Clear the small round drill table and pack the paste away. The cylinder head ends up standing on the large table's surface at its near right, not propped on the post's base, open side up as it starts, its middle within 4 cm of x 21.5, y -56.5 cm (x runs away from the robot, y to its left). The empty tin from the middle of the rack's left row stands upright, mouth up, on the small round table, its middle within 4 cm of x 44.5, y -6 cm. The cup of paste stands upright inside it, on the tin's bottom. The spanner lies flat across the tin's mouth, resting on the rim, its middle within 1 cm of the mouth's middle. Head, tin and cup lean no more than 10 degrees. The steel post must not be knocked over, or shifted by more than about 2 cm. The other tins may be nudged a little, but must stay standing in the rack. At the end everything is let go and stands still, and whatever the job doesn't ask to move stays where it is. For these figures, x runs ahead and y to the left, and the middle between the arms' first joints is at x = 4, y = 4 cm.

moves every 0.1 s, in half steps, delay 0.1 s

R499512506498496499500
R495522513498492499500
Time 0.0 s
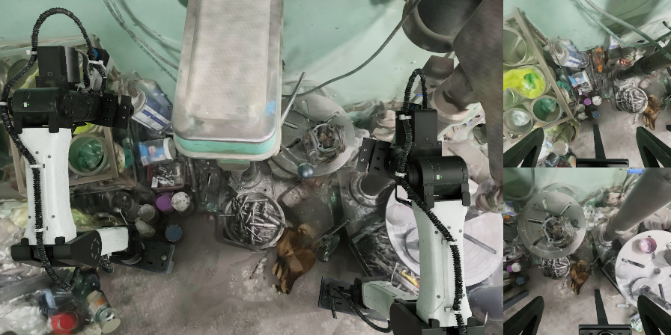C570 R572690321507588546598503480094 L423687354509587548598500481094

R491552532494484499487
R487574548494476499487
R481594567495466497482
R480602578495462497488
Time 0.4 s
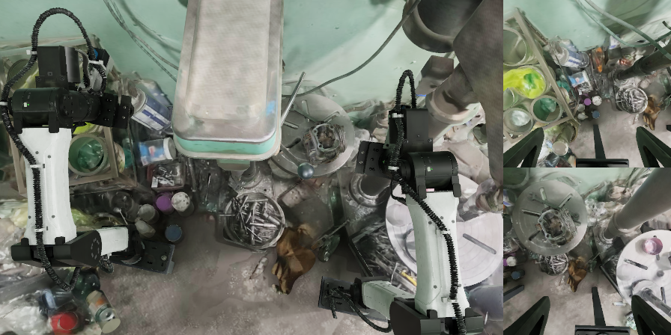C570 R571702324504592540599501488077 L423687354509587548598500481094

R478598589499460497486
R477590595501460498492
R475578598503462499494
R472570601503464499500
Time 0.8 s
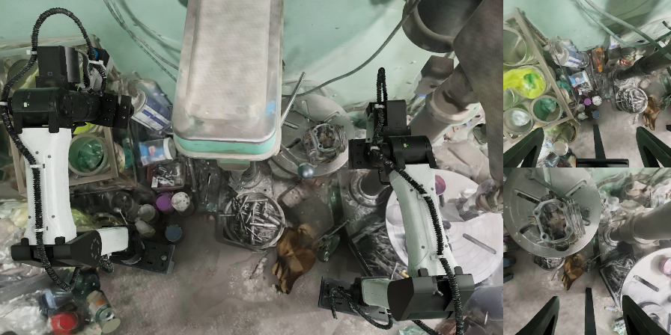C570 R568718335499594534600499506062 L423687354509587548598500481094

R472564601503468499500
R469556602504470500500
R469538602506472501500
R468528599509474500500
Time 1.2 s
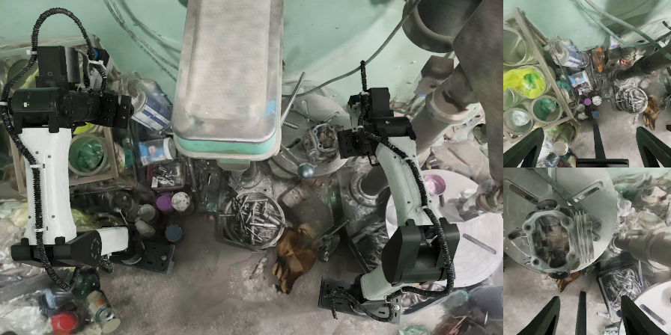C570 R566732348495596528598500518061 L423687354509587548598500481094

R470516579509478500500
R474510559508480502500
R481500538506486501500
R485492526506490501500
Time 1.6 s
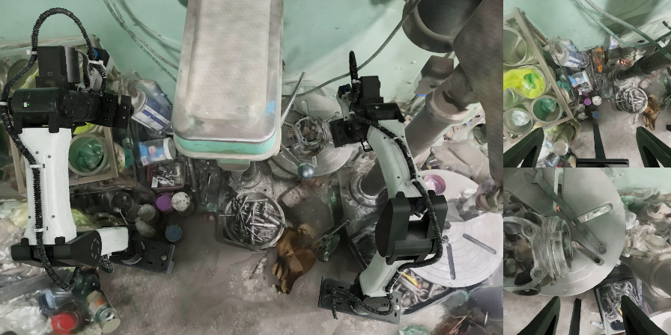C570 R564736356493596529597499526061 L423687354509587548598500481094

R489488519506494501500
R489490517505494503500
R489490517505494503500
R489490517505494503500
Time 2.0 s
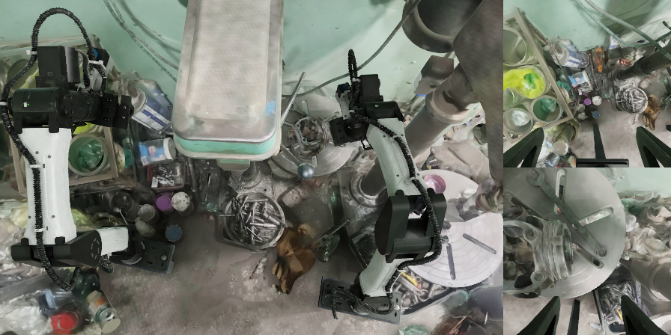C570 R564735357493595529596499527061 L423687354509587548598500481094

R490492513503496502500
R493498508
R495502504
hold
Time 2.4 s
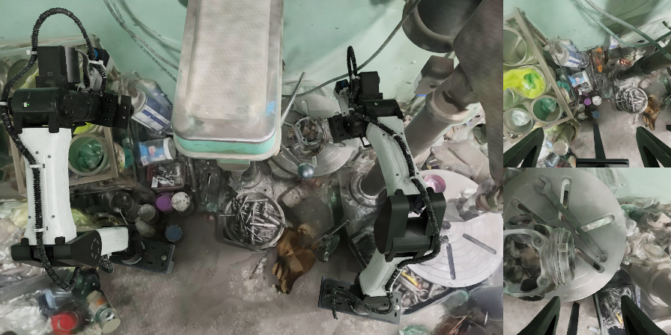C570 R563735359491595531596499529061 L423687354509587548598500481094

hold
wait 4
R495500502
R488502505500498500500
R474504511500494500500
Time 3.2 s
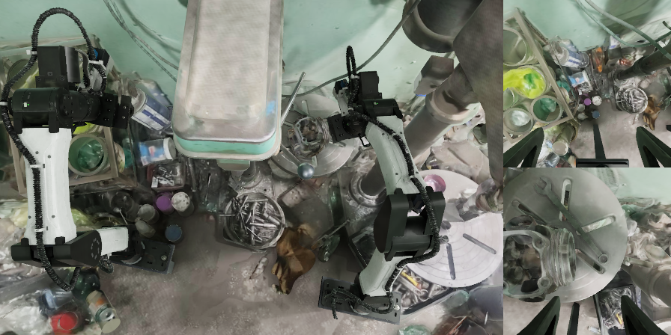C570 R562735359491595531596499529061 L423687354509587548598500481094

R459506516498494499500
R450508520497492498500
R444510519496492500500
R457514511492494498500
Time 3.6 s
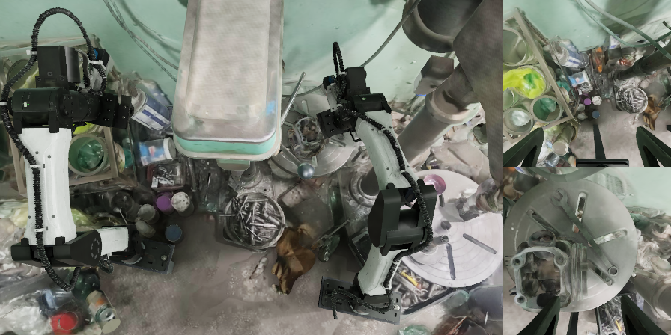C570 R553735365489594532593499536061 L423687354509587548598500481094

R470518501489498499500
R488526493486502497500
R499532486484504496500
R506542481481506497500
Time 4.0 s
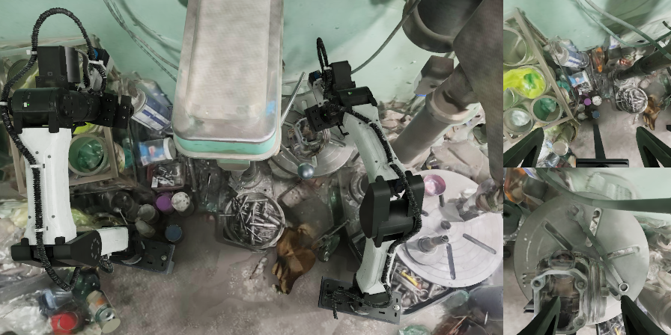C570 R548737368488594531592499540061 L423687354509587548598500481094

R507546479480506496500
R509544480481506497500
R509540480482506495500
R509530480486506497500
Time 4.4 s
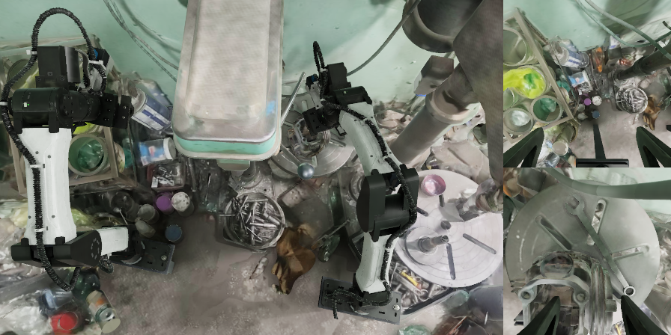C570 R548743367489596526592500540061 L423687354509587548598500481094

R509524480486506497500
R509516480489506496500
R508514482490506497500
R509512480490506497500
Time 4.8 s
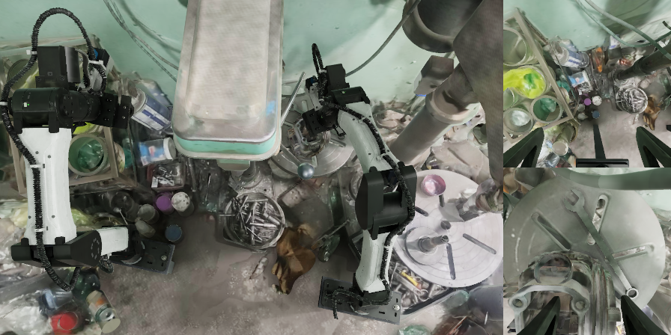C570 R548744367489596525592501540061 L423687354509587548598500481094

R509512480490506497500
R509512480490506497500
R508512482490506497500
R507510483492504498500
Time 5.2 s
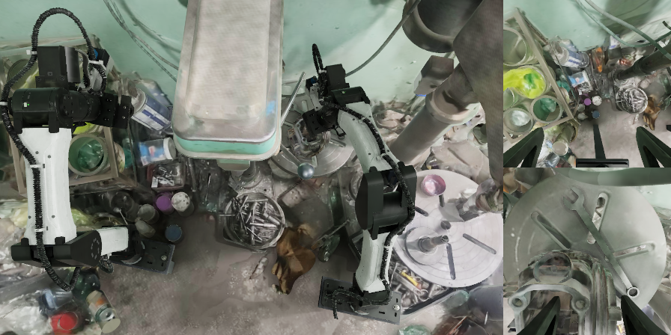C570 R548744366489597523592501538061 L423687354509587548598500481094

R505510487494502499500
R505508491
R504508493
R503506495
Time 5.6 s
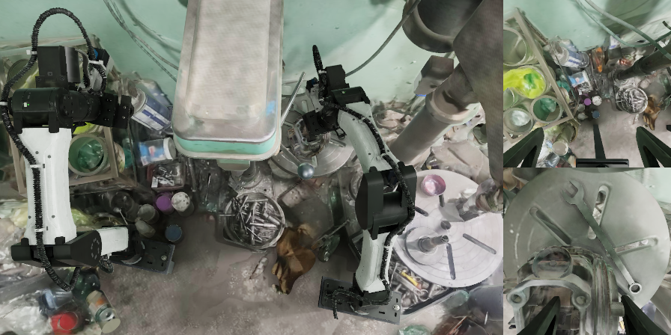C570 R548744365489597522593502537061 L423687354509587548598500481094

R502506497
R504504497
R503504499
hold
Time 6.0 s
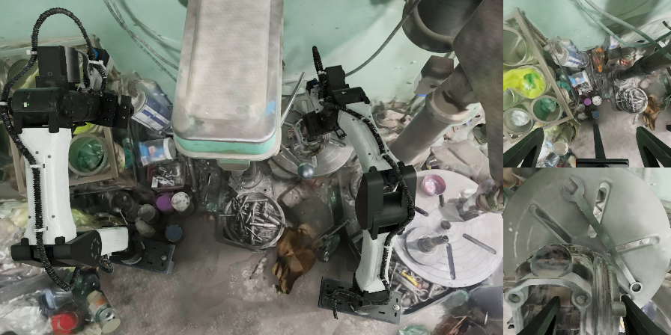C570 R549745365489597521593502537061 L423687354509587548598500481094

hold
hold
hold
R499500502500500500460
R499500502500500500460
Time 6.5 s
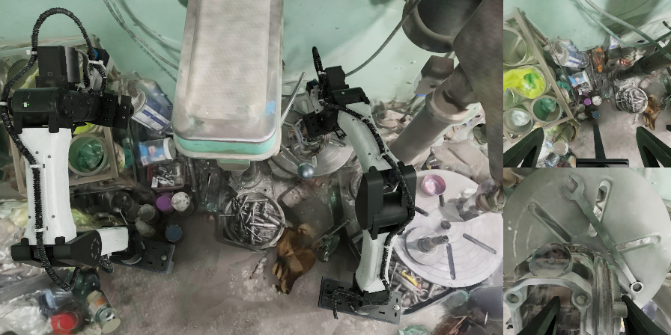C570 R549745365491597521593501537042 L423687354509587548598500481094

R497500501500500500460
R492498498499498502471
R492498498499498502471
R492498498499498502471
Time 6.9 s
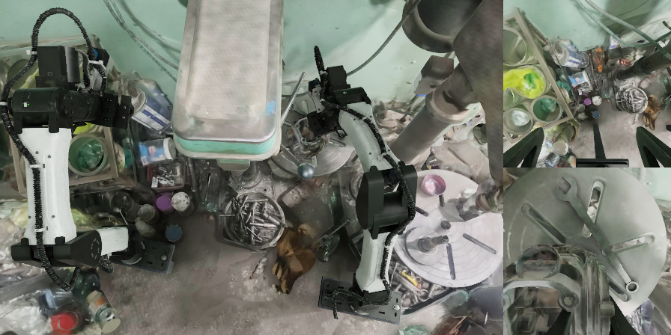C570 R550745365491597522593500536030 L423687354509587548598500481094

R493494496
R493488496502498501490
R493472492505498503490
R495458488508498502490
R495442484511498504490
R496428479514498503490
R496424479514498503490
R497418485516498504490
R499418493518500505490
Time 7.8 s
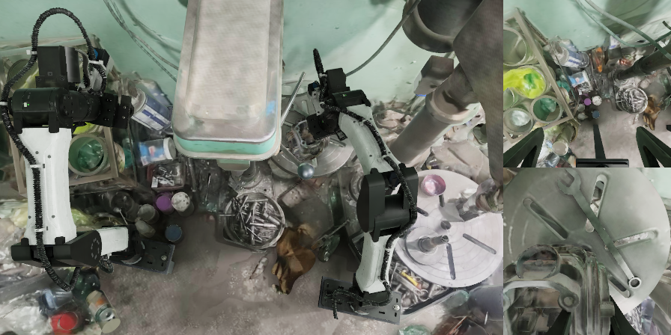C570 R550745363491597521593500537030 L423687354509587548598500481094

R500420496518500505490
R500420500519500506490
R499420502519500506490
R499420502519500506490
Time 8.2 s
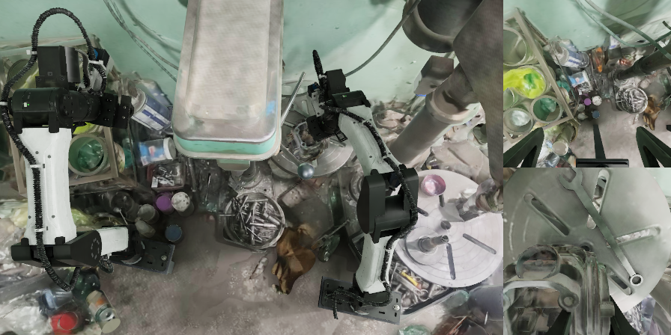C570 R550745362492598520593500537030 L423687354509587548598500481094

R498420503519500506490
R499422506519500506490
R497424514522500505490
R496436520522500505490
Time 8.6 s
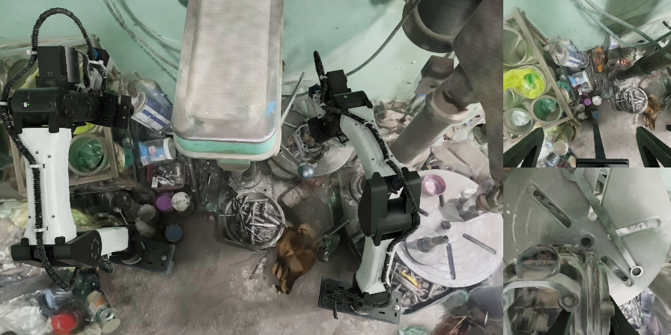C570 R550741359491598520593500537030 L423687354509587548598500481094

R496454520518500505490
R497476519511500504490
R497492519507500504490
R497496519505500503490
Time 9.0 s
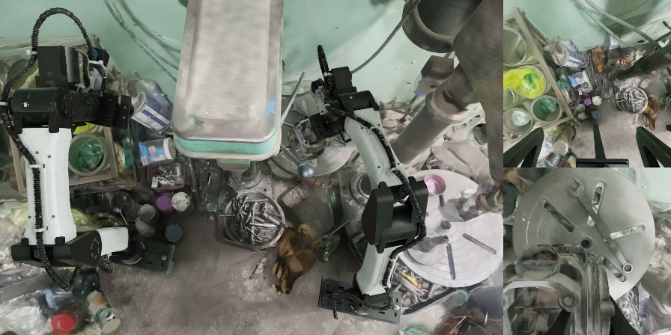C570 R550736360490596525593500537030 L423687354509587548598500481094

R495496518505500503490
R496496516506500501490
R496496516
R498498512
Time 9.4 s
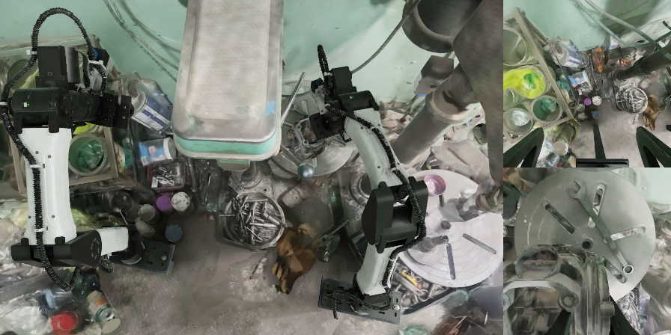C570 R550736361490596526593500537030 L423687354509587548598500481094

R500498509
R501502507
R501504503
R500506500
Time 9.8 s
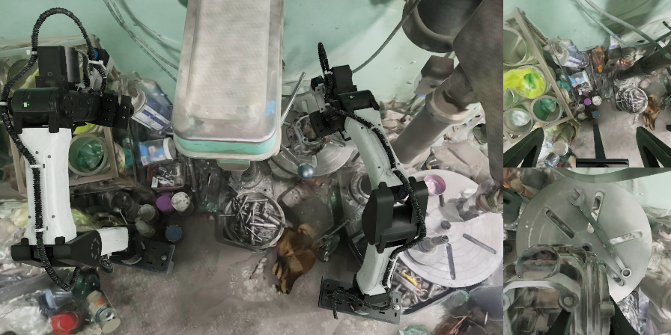C570 R549734362489595528593499537030 L423687354509587548598500481094

R500508500
R501508498
R503508499
R503508499
R501508498
R501506498
R501506498
R510506490497502501490
R518506480496504500490
R537504454494510499490
R559504427491518500490
R584494398489524499490
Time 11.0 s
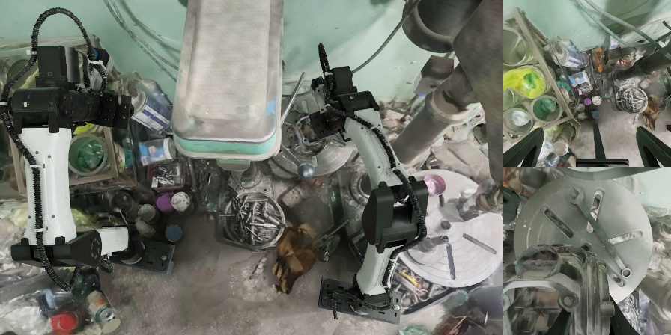C570 R552738359490596526593500535030 L423687354509587548598500481094

R595474386494530499490
R595460386498530499490
R590466383497530498490
R579480374494530499490
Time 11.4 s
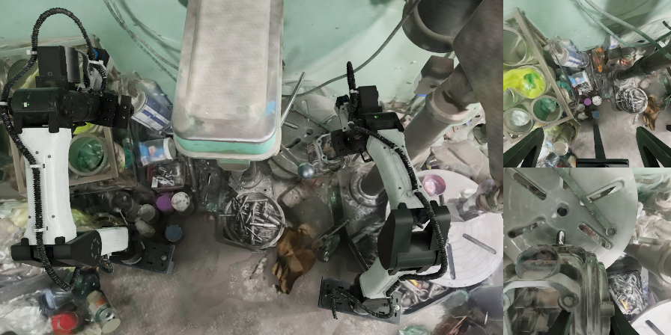C570 R566734344493596526598501522030 L423687354509587548598500481094

R571494363489532499490
R558502349487532499490
R550502345488532498490
R544502339488532498490
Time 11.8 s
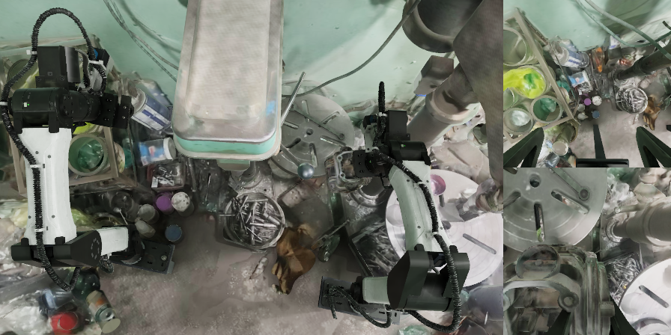C570 R575732327496596527600502507030 L423687354509587548598500481094

R542506338488534498490
R543510336485534498490
R544516334483536497490
R544518339482540499490
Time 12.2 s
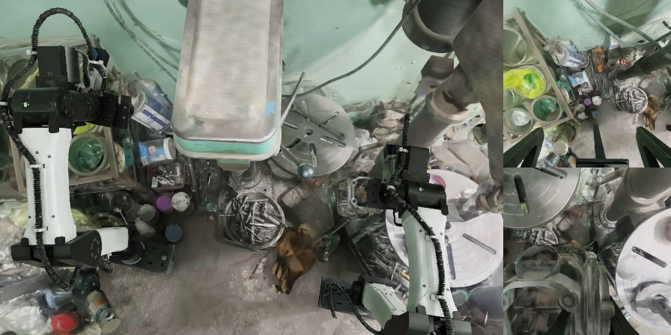C570 R582729307501595531600502491030 L423687354509587548598500481094

R542520342479542500490
R542522354478552502490
R541522365479556504490
R539524373480562507490
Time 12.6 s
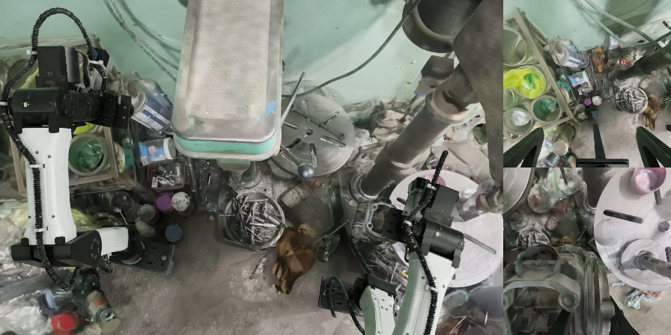C570 R590727289510595530593502463030 L423687354509587548598500481094

R537524379480566507490
R537522383481566510490
R538522386483564514490
R547520387485564515490
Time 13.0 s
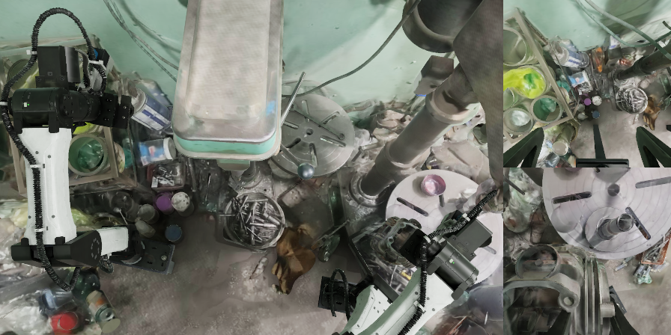C570 R600727273522595521568501427030 L423687354509587548598500481094

R549514395490560515490
R556508412494552515490
R568502428499546513490
R589494455503532506490
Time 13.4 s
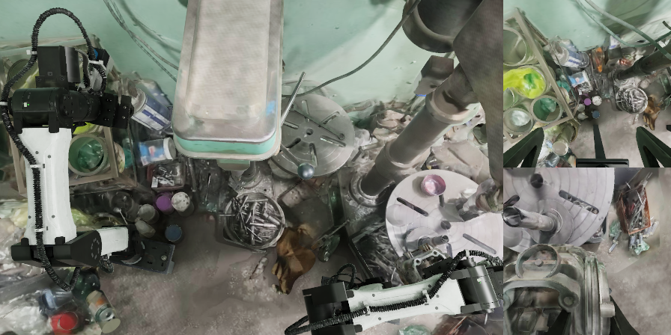C570 R609728256521598507535500406030 L423687354509587548598500481094

R608494475504522500490
R620496498504508497490
R627500511
R623506522504502497490
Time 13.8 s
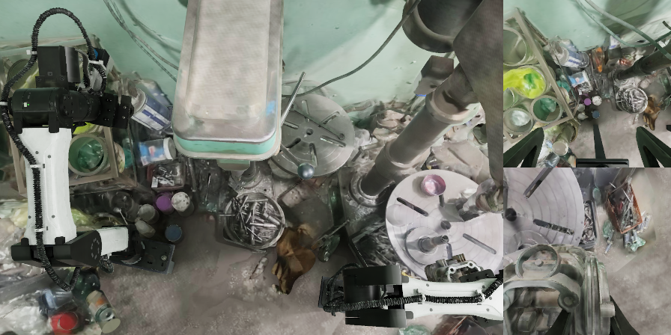C570 R628727253521598506527500404030 L423687354509587548598500481094

R616508530503502495490
R598518545505498491490
R584524555504498489490
R568534567505496487490
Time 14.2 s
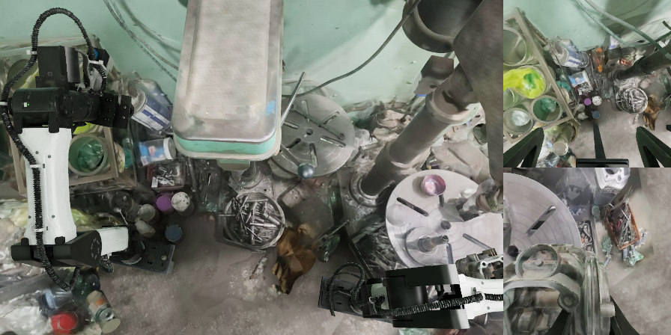C570 R646730259525597508529500404030 L423687354509587548598500481094

R561538575504496484490
R553544566503498486490
R546552553501500489490
R527566526499504502490
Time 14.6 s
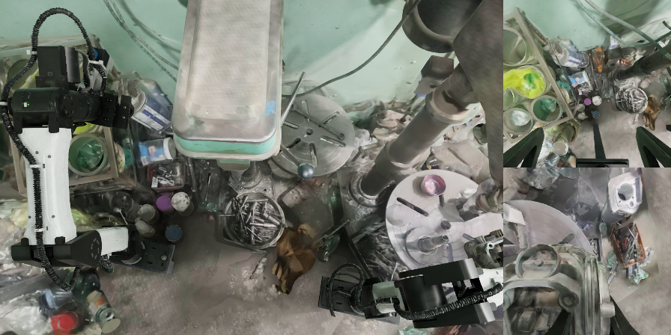C570 R655735271532594513535501406030 L423687354509587548598500481094

R511578509493506512490
R499576497493506517490
R492570493492506518490
R489556491491504516490
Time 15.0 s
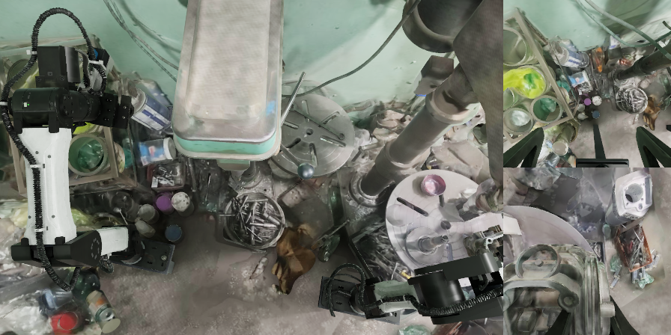C570 R658744273527596512534502406030 L423687354509587548598500481094

R486548492492504514490
R486536492492504510490
R486530492493504508490
R486524492493504508490
